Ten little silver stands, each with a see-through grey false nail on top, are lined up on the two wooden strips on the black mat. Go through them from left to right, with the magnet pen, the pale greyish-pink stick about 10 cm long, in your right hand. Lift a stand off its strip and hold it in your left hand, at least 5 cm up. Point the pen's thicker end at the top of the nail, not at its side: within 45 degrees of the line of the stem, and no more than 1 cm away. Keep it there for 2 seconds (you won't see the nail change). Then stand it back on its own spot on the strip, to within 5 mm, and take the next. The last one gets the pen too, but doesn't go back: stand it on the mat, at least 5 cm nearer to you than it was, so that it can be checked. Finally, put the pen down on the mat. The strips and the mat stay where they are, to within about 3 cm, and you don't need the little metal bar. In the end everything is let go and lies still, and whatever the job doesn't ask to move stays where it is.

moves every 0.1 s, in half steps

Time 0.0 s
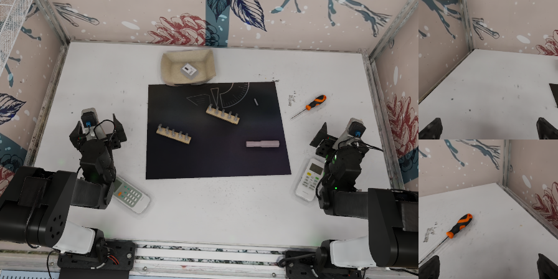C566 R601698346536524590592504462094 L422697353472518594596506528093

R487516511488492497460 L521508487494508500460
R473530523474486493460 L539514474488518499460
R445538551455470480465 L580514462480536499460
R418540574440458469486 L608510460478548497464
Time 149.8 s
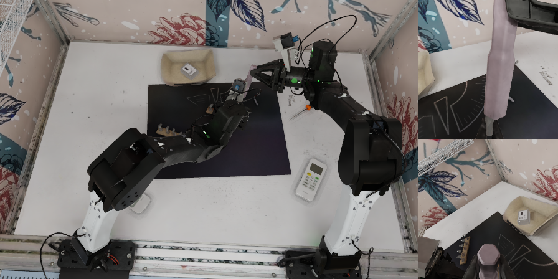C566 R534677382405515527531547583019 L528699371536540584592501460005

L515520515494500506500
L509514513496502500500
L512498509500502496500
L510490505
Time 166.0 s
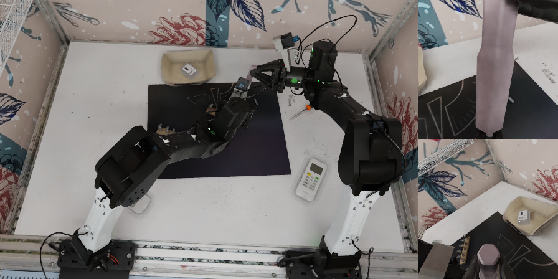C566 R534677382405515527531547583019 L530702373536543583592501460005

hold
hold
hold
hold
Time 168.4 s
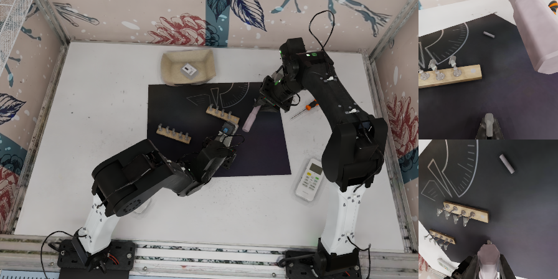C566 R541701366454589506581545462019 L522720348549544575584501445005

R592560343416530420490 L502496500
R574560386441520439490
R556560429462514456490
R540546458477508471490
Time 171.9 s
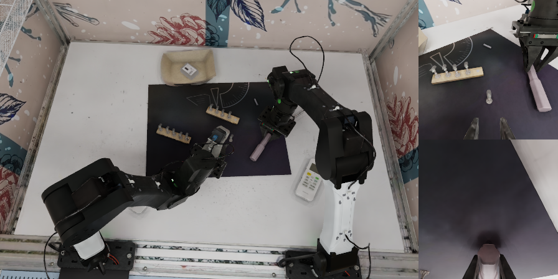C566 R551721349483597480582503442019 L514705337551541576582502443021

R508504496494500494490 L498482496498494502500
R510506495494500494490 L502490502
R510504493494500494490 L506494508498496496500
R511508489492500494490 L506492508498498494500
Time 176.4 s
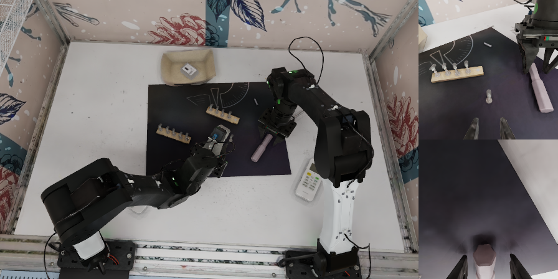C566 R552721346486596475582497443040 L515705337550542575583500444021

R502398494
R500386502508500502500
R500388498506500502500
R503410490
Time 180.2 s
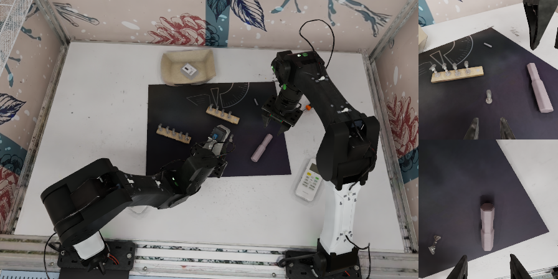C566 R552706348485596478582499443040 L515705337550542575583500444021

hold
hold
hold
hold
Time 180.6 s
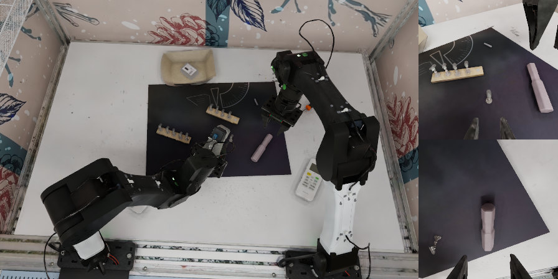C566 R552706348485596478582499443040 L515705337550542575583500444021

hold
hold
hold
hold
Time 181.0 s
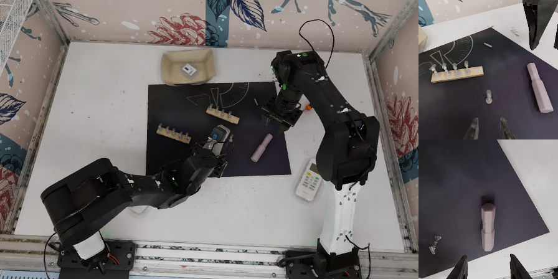C566 R552706348485596478582499443040 L515705337550542575583500444021

hold
hold
hold
hold
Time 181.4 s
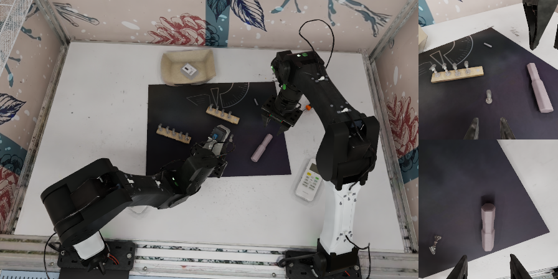C566 R552706348485596478582499443040 L515705337550542575583500444021

done
